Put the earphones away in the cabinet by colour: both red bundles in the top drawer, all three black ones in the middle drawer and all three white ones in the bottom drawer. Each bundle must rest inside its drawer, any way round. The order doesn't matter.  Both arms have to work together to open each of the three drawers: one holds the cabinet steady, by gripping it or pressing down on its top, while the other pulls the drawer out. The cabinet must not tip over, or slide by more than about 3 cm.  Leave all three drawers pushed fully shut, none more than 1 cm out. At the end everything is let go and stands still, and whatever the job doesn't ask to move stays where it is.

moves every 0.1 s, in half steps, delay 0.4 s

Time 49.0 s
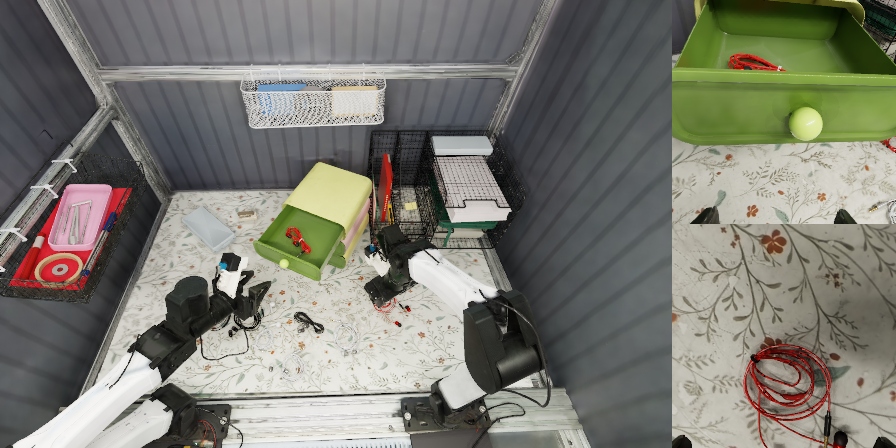C551 R534703351490598515585501553090 L453671347556534575582489444054

hold
hold
R499530502500502500500
R499560502500506500500
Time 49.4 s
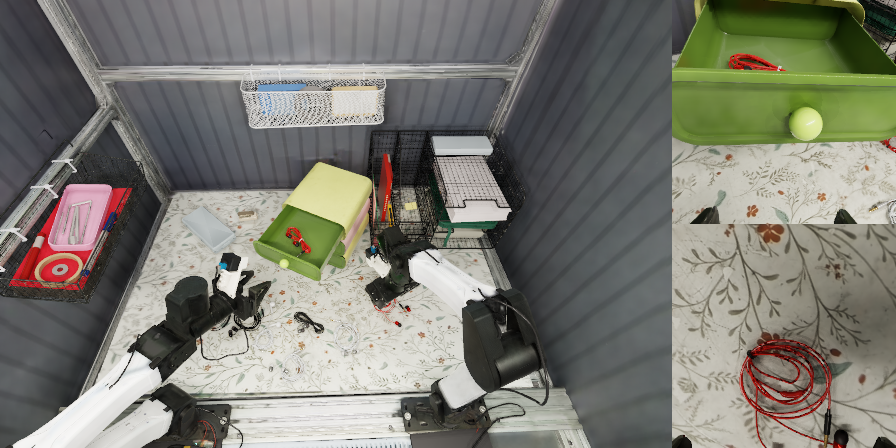C551 R535704350491599513585501553090 L453671347556534575582489444054

R497570503500506500500
R494560510504506501500
R488544524510504503500
R488530527510504503500
R490524521507502504500
R491516516506502502500
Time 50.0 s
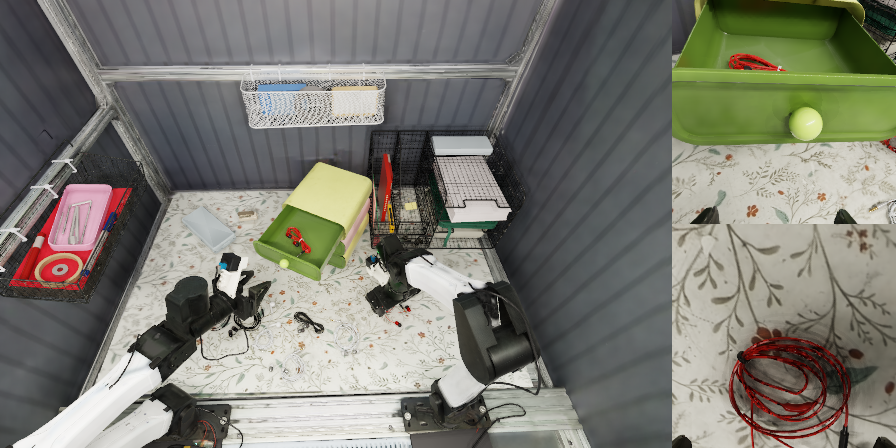C551 R536714348492599509585502552090 L453671347556534575582489444054

R492514512506502502500
R494514508504502501494
R496516505502502501494
R497516503502502501488
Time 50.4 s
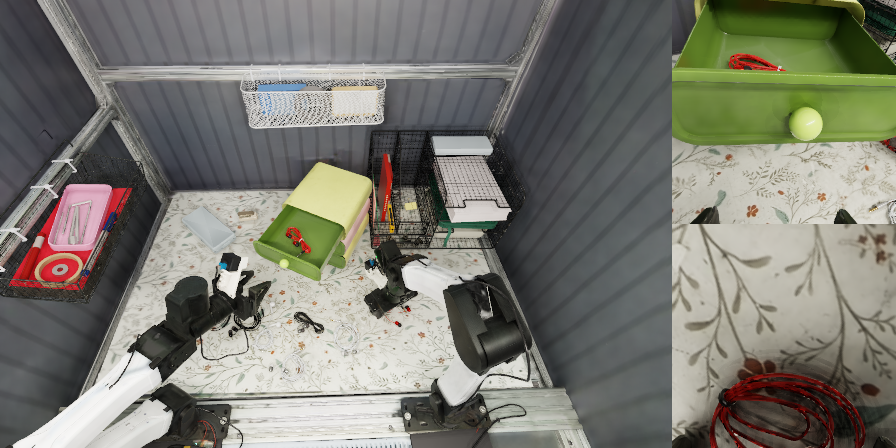C551 R535719350492599511586502551090 L453671347556534575582489444054

R497518500500502500488
R497518497498502499488
R500520494497502500488
R503478490496502499488
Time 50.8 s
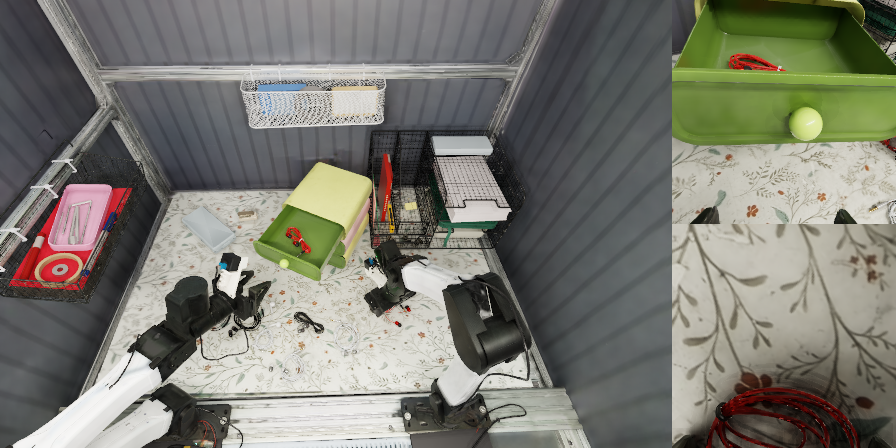C551 R535719351491599514586501551083 L453671347556534575582489444054

R505438485496502499488
R505398485496502499488
R502366491500502500494
R501394496503502500494
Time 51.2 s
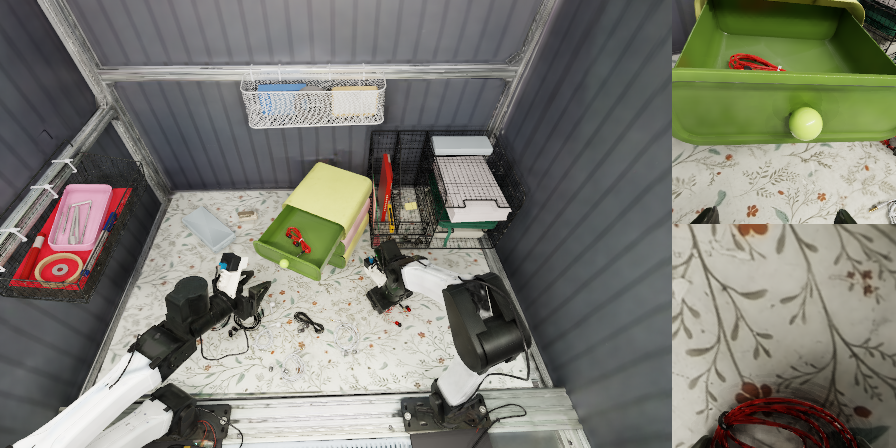C551 R534719352490598515586501551066 L453671347556534575582489444054

R505440488498502499494
R507482480494502498504
R503490487
R500488497
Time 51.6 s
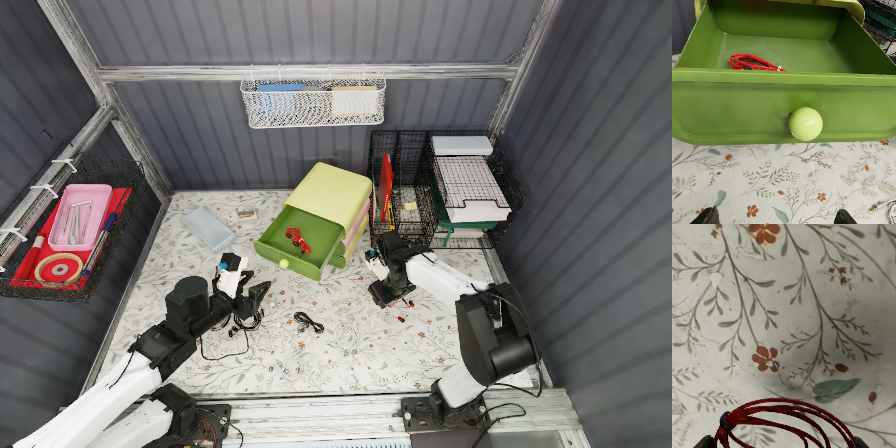C551 R534707352490598515586501551065 L453671347556534575582489444054

R499488502
R497488503
R498488506
R498488506
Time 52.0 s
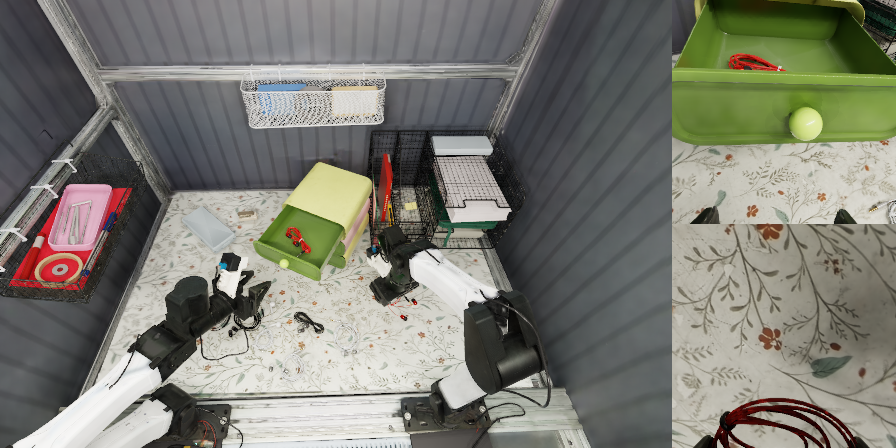C551 R535703350491599513586501551065 L453671347556534575582489444054

R498488506
R498492506
R499498504
hold
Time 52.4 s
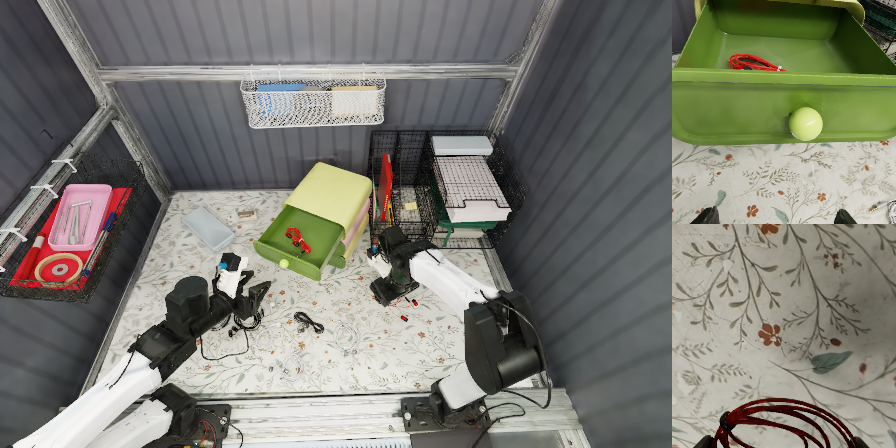C551 R535703349491599512586501551065 L453671347556534575582489444054

hold
hold
R486476504503500503500 L513500503500496503500
R474448509506500508500 L523500507503492505500
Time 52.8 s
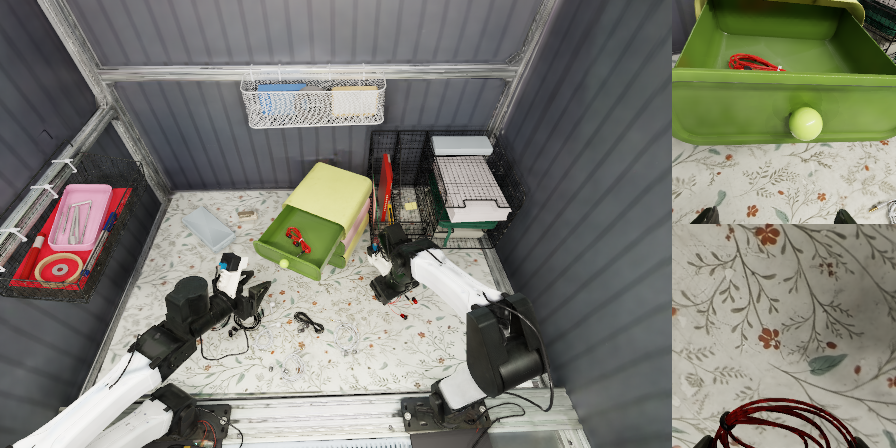C551 R535702350491599514586501550065 L453671347556534575582489444054

R463424513511500512500 L532500512505490510500
R467436508509500511500 L524500512505490507500
R465440501507502511500 L520494517508486506500
R460444500504502511500 L521492518509484508500
R451434505505502512500 L530492517509486508500
R458446503504500511500 L521494515508486506500
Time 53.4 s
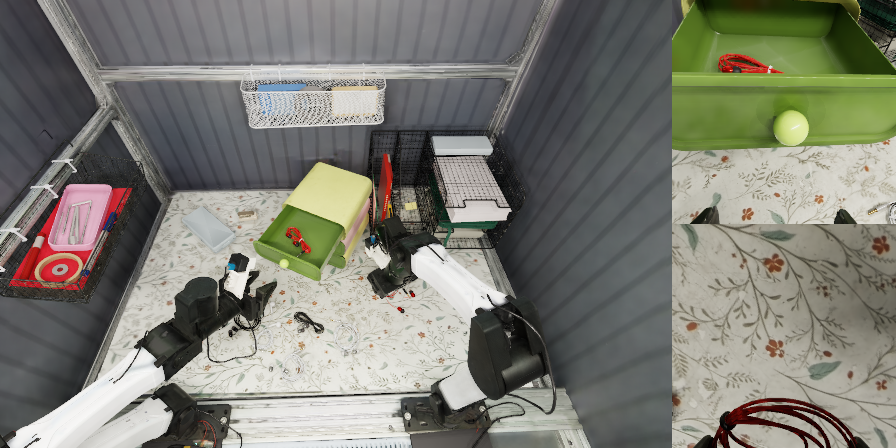C551 R532694353488597519587501550065 L457672347554536576583492444054

R456448505502500510500 L507494514506488502500
R455450504501502508500 L501494508506492500500
R447440510504502511500 L500496506
R455458509501502508500
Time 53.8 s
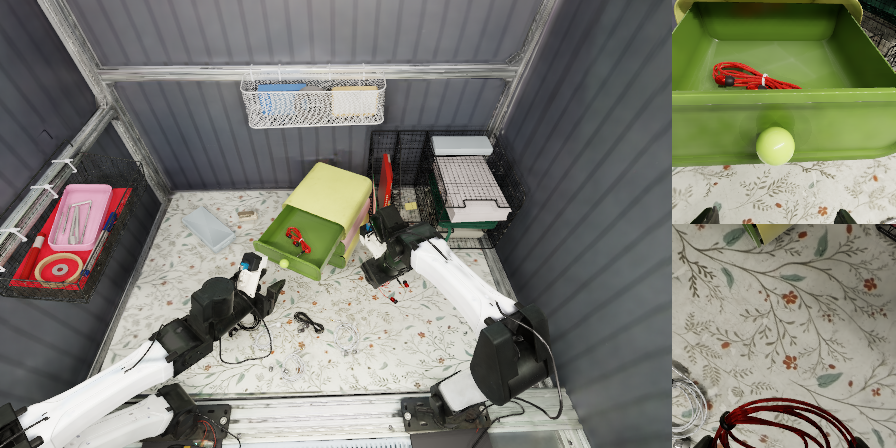C551 R526683355484595525587502550065 L461672349549536579585498448054

R457464511499502507500 L504502501
R453464512499502507500 L504504498
R443454517501500508500 L504506498
R454464514502500507500 L504506498
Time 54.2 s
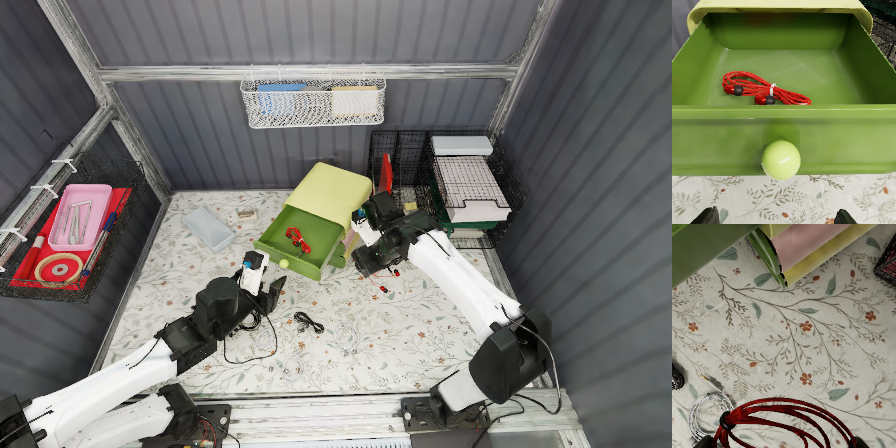C551 R519671357478593531587504550065 L461671350546534582587500452054

R453466515502502507500 L501506498
R448468518501502508500 L501504498
R434460525502502510500 L500504497
R448472521502502507500 L498504499
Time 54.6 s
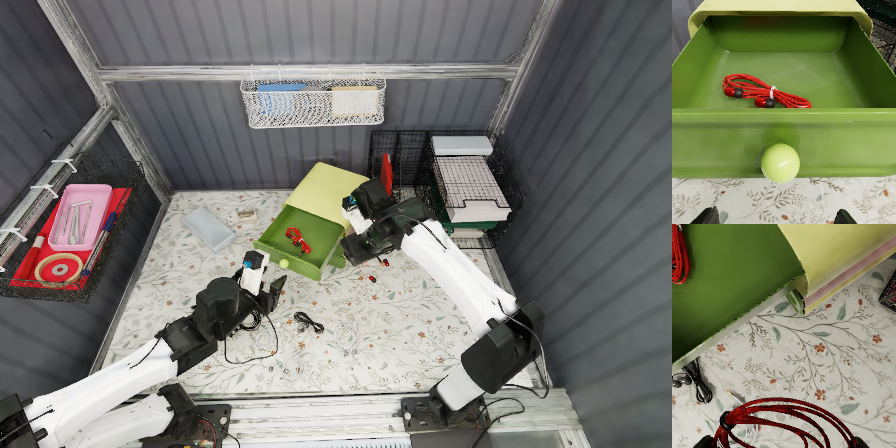C551 R512662360474590534587506550065 L461670350545533583588500452054

R445480521502502507500 L498504499
R440484525502504507500 L498504499
R425478536503504508500 L498504499
R437488531502502507500 L498504499
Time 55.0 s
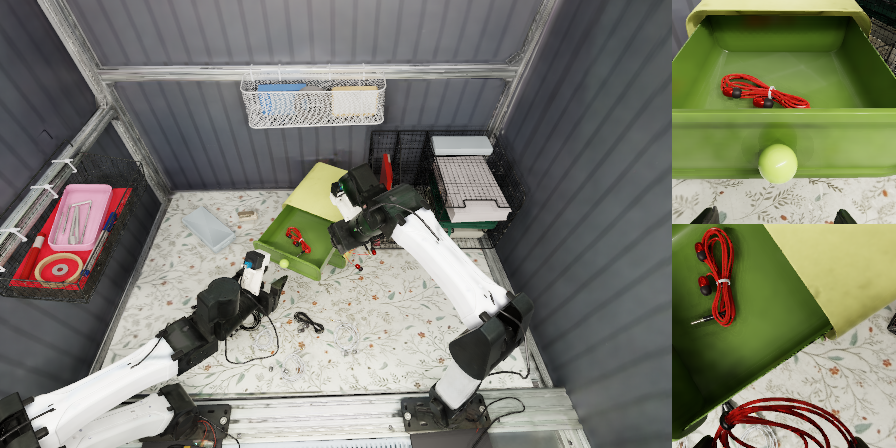C551 R504654363469587537586510550065 L462671350546533583588500452054

R437502531502502507500 L498504499
R433514532503504508500 L498504499
R415516541505504512500 L498504499
R426516537505502510500
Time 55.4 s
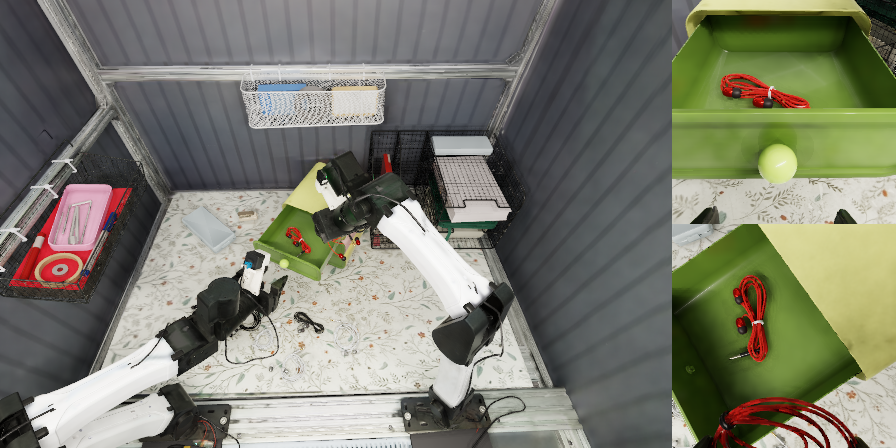C551 R494648367464584540586513550065 L462671350546533583588500452054

R437534541507504511500
R447554541509504511500
R445568543511504512500
R449572541511502512500
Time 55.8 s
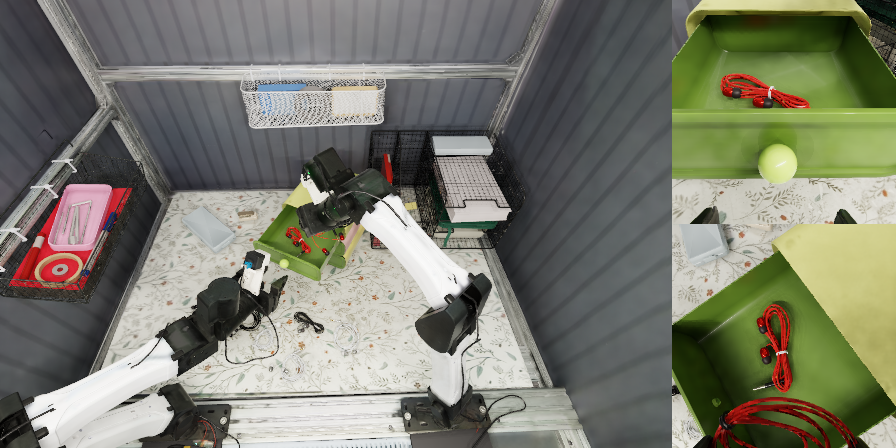C551 R485648370461583541586515549065 L462671350546533583588500452054

R451558542512500513500
R457548542514500512500
R460544537512500510500
R468534528509500508500
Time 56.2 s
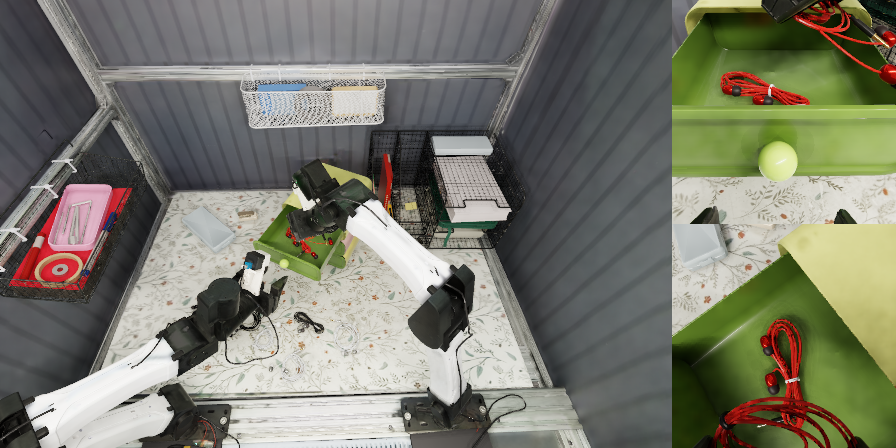C551 R479659374461583541586517548065 L462671350545534582588500452054

R476526522506500505500
R480518517505500504516
R483518514503500503516
R490502505502500501511
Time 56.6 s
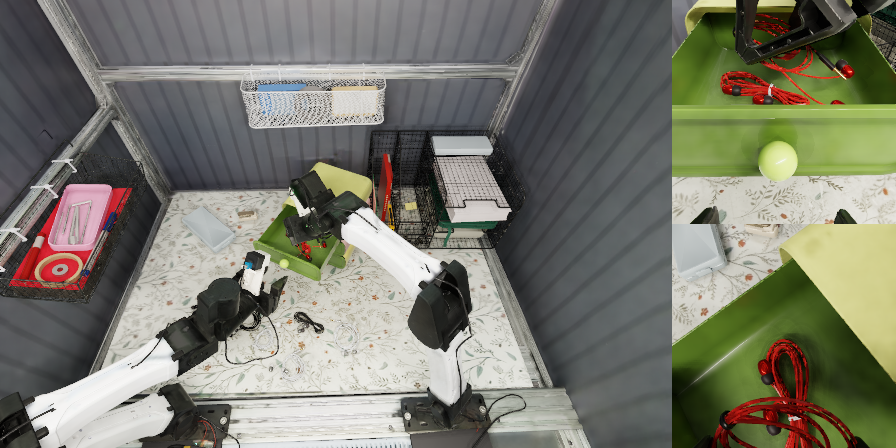C551 R475666378459580544586518548065 L462671350545534582588500452054

R498482496
R505456488
R511430481
R509442484
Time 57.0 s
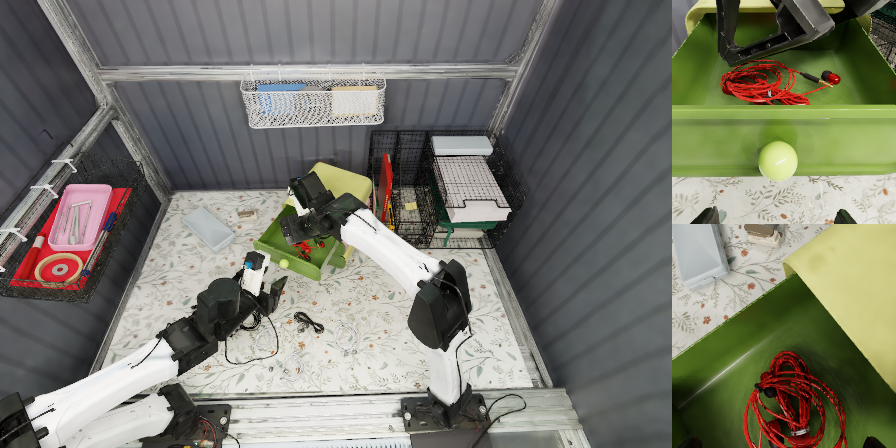C551 R474666379457578546586519548079 L462671350545534582588500452054

R523460509506498500494
R537474537510496498494
R547472559514494499489
R537472555513494500493
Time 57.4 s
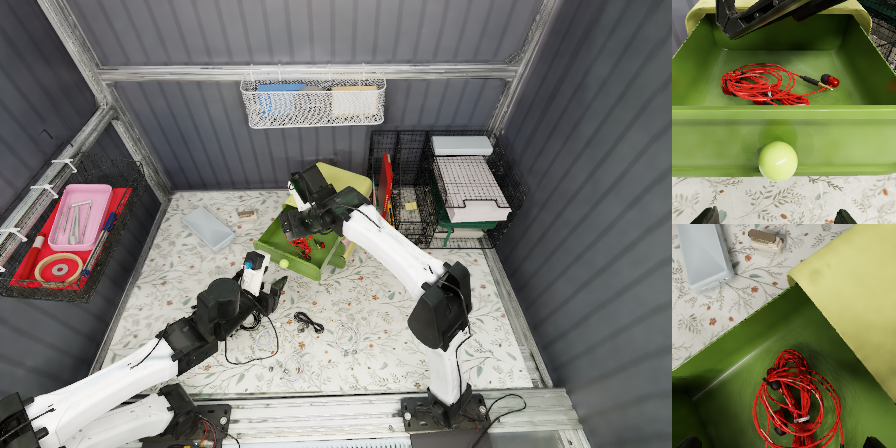C551 R475659378457578546586519548080 L462671350545534582588500452054

R532482558513492500488
R523496562510488501488
R526508575510486501488
R523518569508490499488
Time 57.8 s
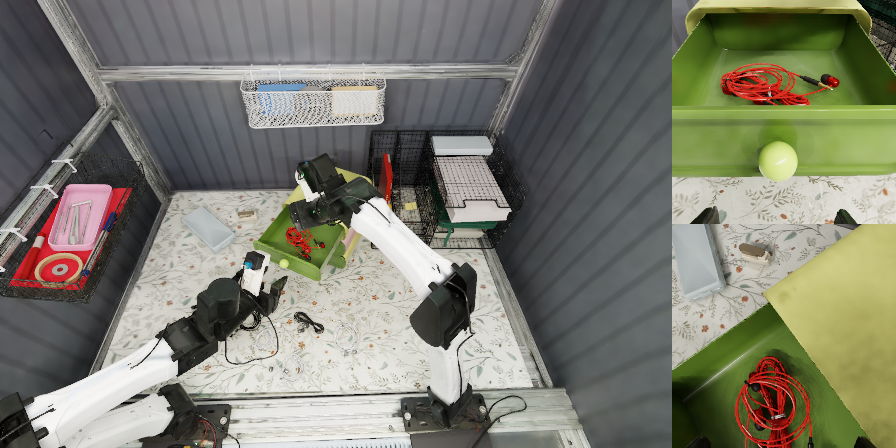C551 R482653383458576549586516548069 L462671350545534582588500452054

R521522571510488501488
R516518574514486502488
R514512583517484504488
R517524588526486504488
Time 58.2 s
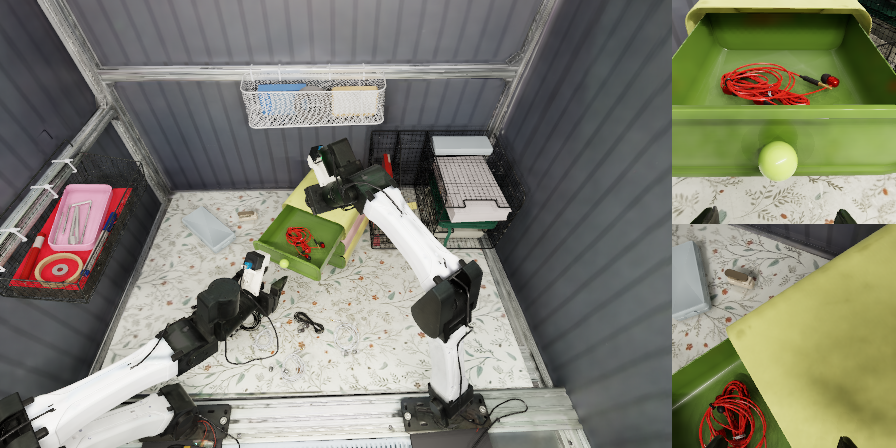C551 R489650392457573553586514550052 L462671350545534582588500452054

R512530581531484503488
R501532561529486503488
R494524544529486503488
R492506538533488504488
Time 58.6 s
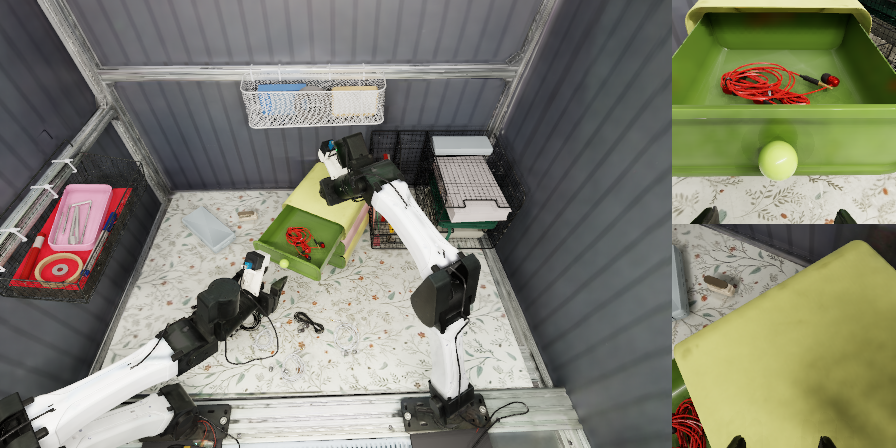C551 R494652401457571555585511552034 L462671350545534582588500452054

R494498529532490506490
R499502517523492504492
R498508512515494505495
R499514507510494503500
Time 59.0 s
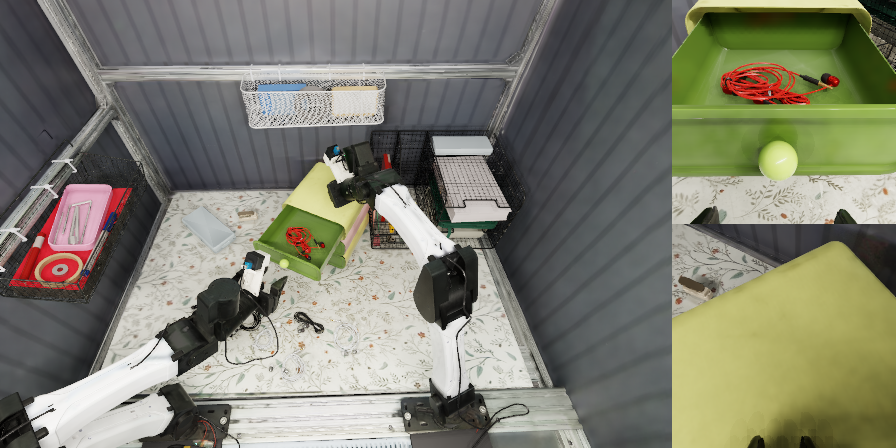C551 R497661409455568559583506556015 L462671350545534582588500452054

R502520504506496502500
R503526500
R504532498
R505536497
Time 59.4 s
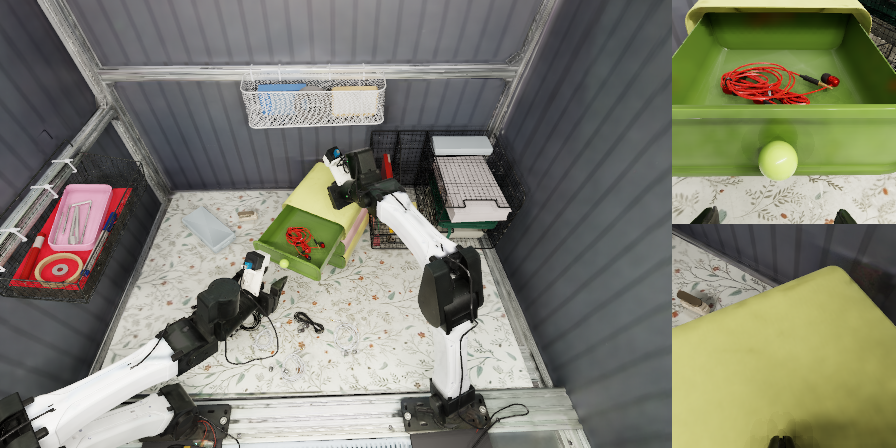C551 R496661411453561564581501559000 L462671350545534582588500452054

R505536497
R505536497495496496500
R505536497494496498500
R505536497493498496500
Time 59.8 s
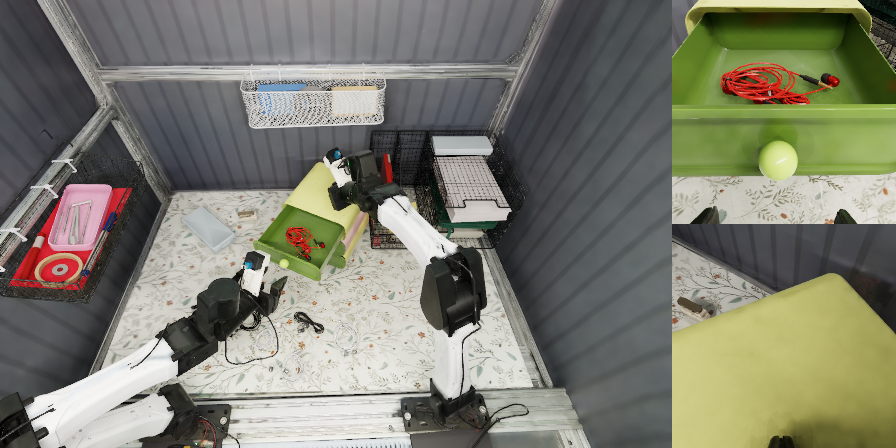C551 R496661411451557566581501559000 L462671350545534582588500452054

R505536497493498496500
R505536497493498496500
R505536497493498496500
R505536497493498496500
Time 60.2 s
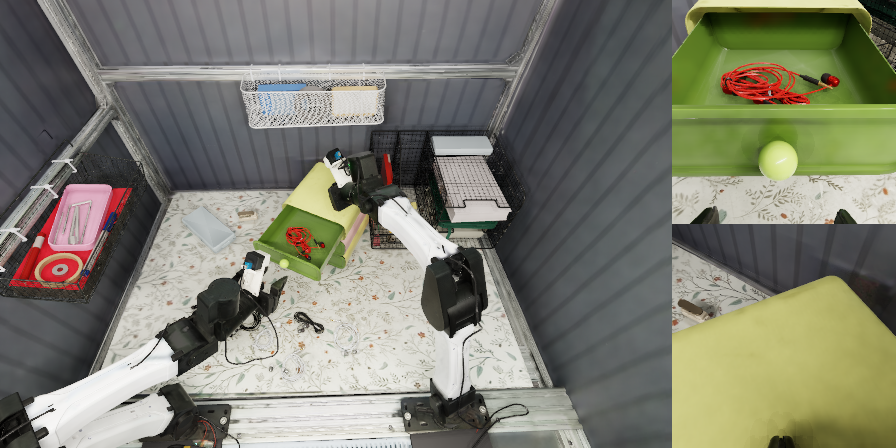C551 R496661411451556567581500559000 L462671350545534582588500452054

R505534497491500495500
R504534495491500495500
R505534494490502494500
R504532495491502495500
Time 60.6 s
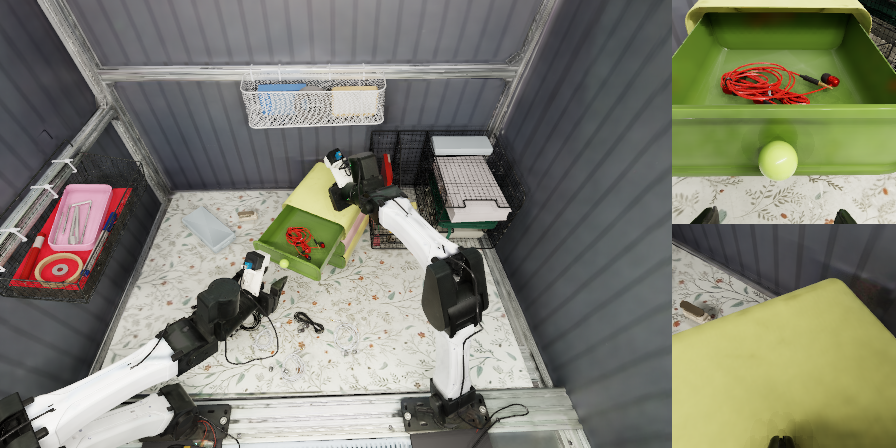C551 R496661411450555567580500560000 L462671350545534582588500452054

R504530495491500495500
R504530495491502495500
R504530495491502495500
R504530495491502495500
R504528495491502495500
R504528495491502495500
R504528495491502495500
R502528494491500495500
R504528495491500495500
R504528495491502495500
R504528495491502495500 L510502519
R504528495491502495500 L519506537
R504528495491502495500 L525506548
R504528495491502495500 L525492550
R504528495491502495500 L527466552509500492500
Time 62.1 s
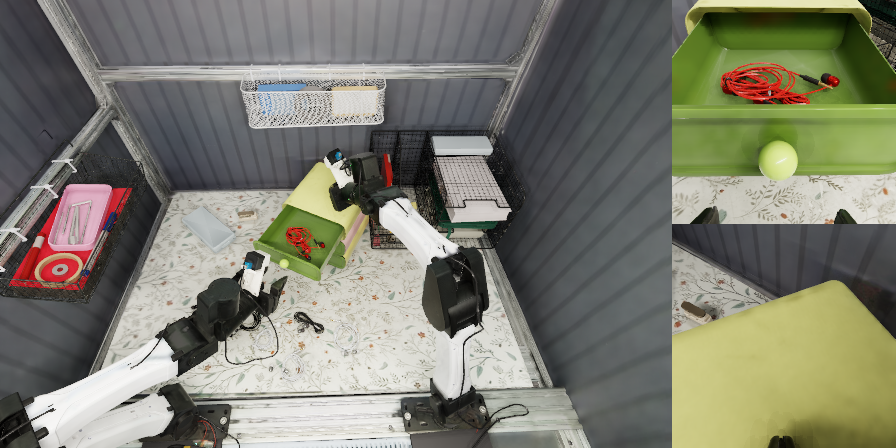C551 R496661411449555566579500561000 L462671350545534582588500452054

R504528495491502495500 L528456553512502492500
R504528495491502495500 L532460561511502493500
R504528495491502495500 L535466567510502495500
R504528495491502495500 L542468578510502495500
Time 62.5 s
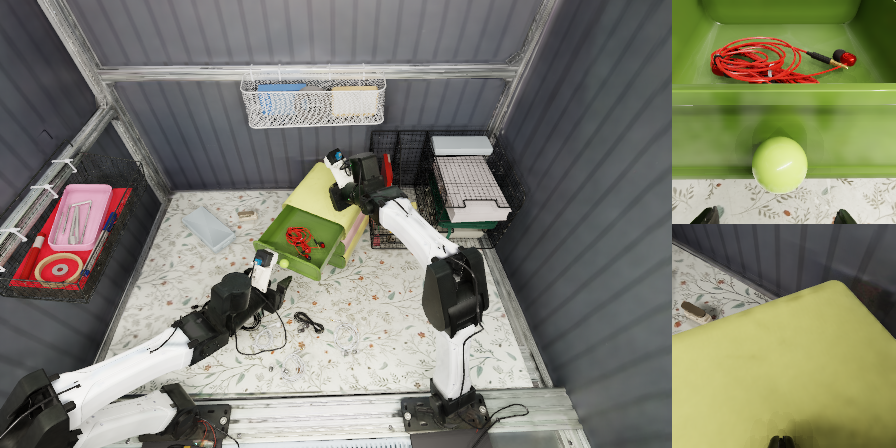C551 R496661411449555566579500561000 L464678355543540581588501452054

R504528495491502495500 L547466587510502495500
R504528495491502495500 L537466571510502495500
R504528495491502495500 L538468572510504495500
R504528495491502495500 L540470576511504496500
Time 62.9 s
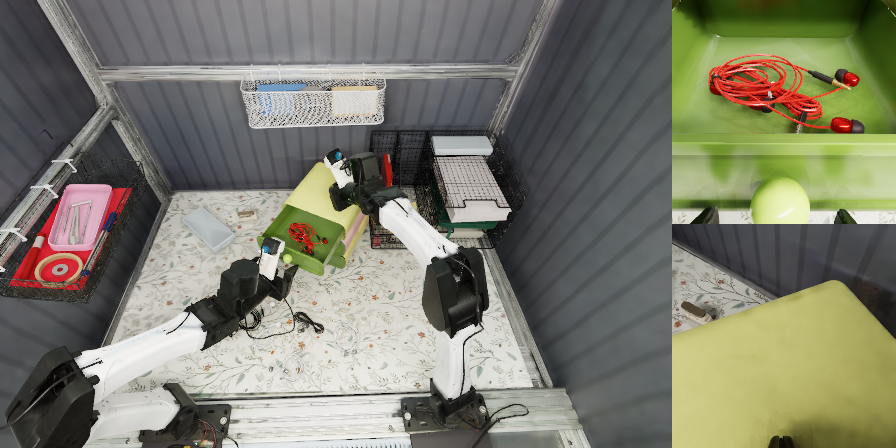C551 R496661411449555566579500561000 L467677363543539581588500453054

R504528495491502495500 L539472575511502496500
R504528495491502495500 L537472574511502496500
R504528495491502495500 L535474570510502495500
R504528495491502495500 L534474571508502497500
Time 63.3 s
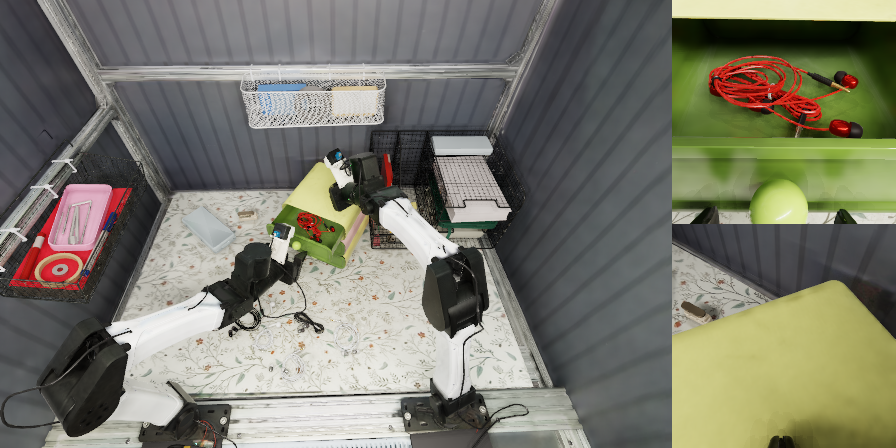C551 R496661411449555566579500561000 L473676373544539581588499453054

R504528495491502495500 L532476567508502497500
R504528495491502495500 L526480556507504498500
R504528495491502495500 L522484548507504498500
R504528495491502495500 L516488534506502500500
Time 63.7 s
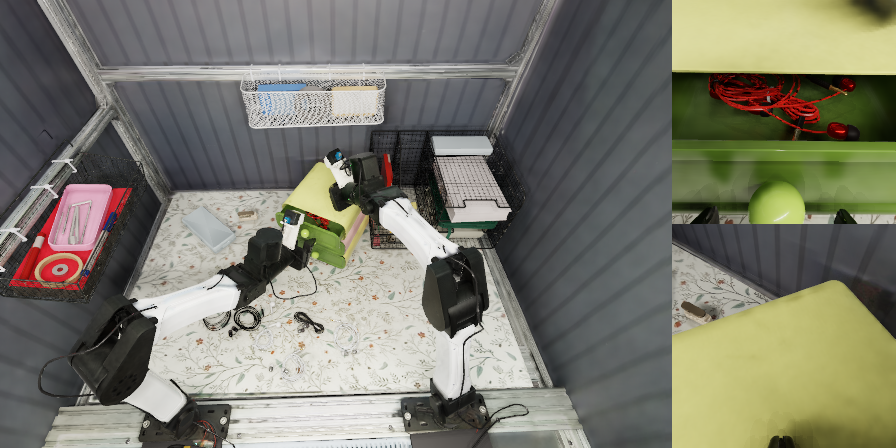C551 R496661411449555566579500561000 L478676383544538582588499453054

R504528495491502495500 L512492523
R502528494491500495500 L502506504
R502528494491500495500 L495520488507502501500
R502528494493500496500 L490546475507502501500
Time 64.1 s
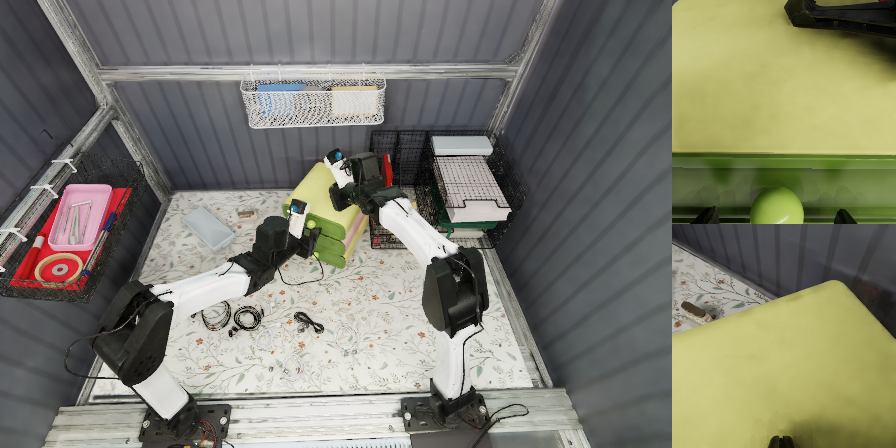C551 R496661411449555567579500561000 L481674389544536582588499453054

R502526494493500496500 L488558468506500502500
R502528494493500496500 L493530481510500498500
R502528494493500496500 L500508494514500496500
R502528494493500496500 L504502501515502495500
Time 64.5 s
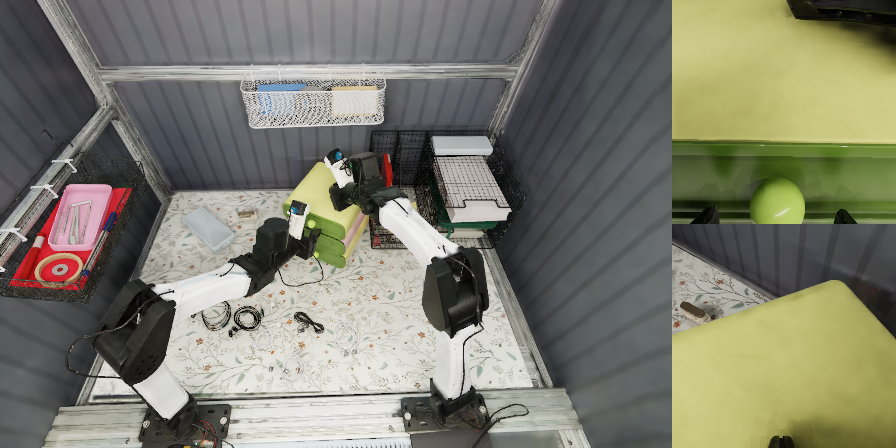C551 R496661411449555567579500561000 L480678388544537582588499453054

R502528494493500496500 L506510502512502495500
R502528494491500495500 L506520502508502497500
R502528494493500496500 L507518504506502500500
R502526494493500496500 L508516509
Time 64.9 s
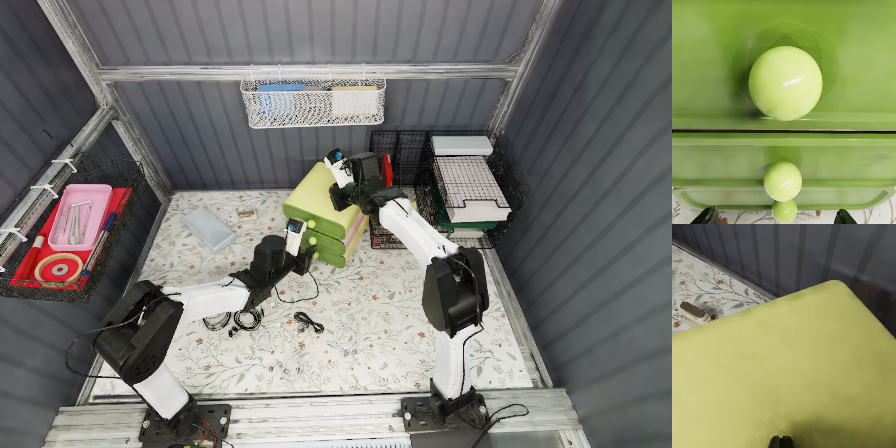C551 R496661411449555567579500561000 L477687384544539581588500453054

R502528494491500495500 L511512515
R502528494491500495500 L513514519
R502528494491500495500 L513512522
R502528494493500496500 L515506526
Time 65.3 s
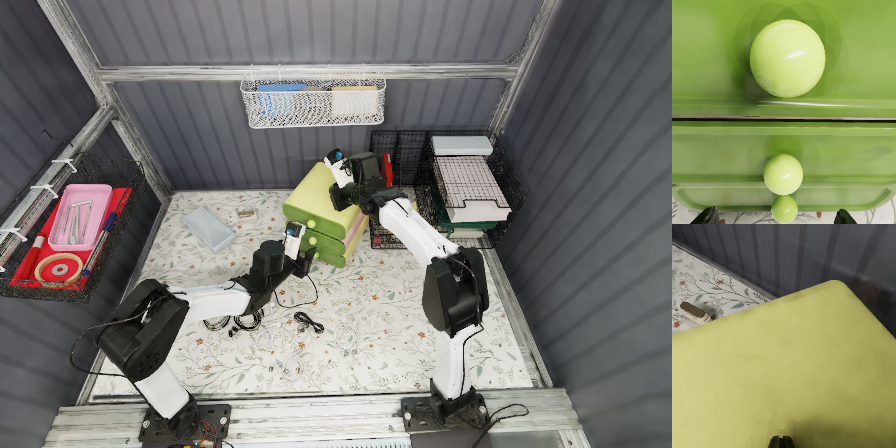C551 R496661411449554567579500561000 L477689383544536582588499453054

R502526494493500496500 L515494529507500498500
R502526494491500495500 L515490523507502498500
R502528494491500495500 L513488519507502498500
R502528494491500495500 L511490515507502498500
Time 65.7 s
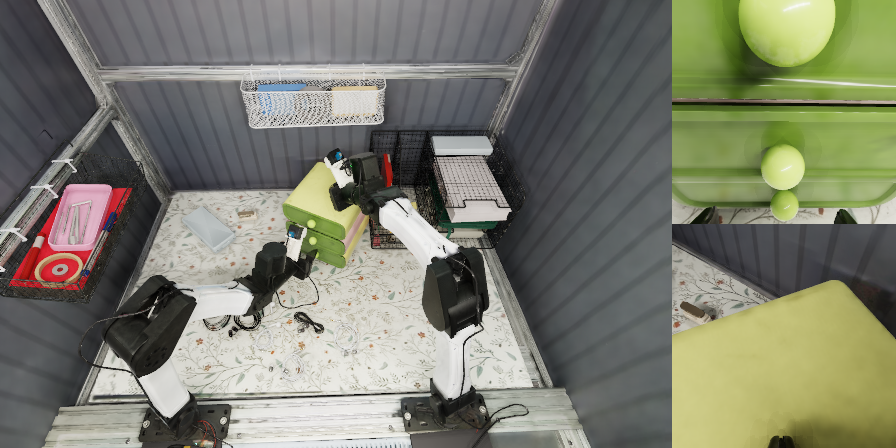C551 R496661411449554567579500561000 L478693384544538582588500453054

R502526494493500496500 L511490515507502498500
R502528494491500495500 L511490515507502498500
R502528494491500495500 L511492515
R502528494491500495500 L509494511
